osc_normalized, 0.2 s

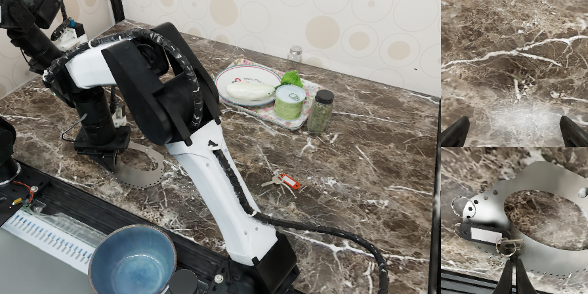R 120 106 27, 0 -1 -100, 39 -92 1, 6. L 271 335 87, 42 1 -91, 2 -100 0, 94. Camera -226 -319 592, 63 30 -71, 44 -90 1

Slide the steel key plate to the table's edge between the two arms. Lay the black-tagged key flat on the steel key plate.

[-0.002, -0.002, -0.015, 0.000, 0.000, 0.000, 0.98, -0.012, 0.000, -0.006, 0.002, 0.013, 0.006, -1.00]
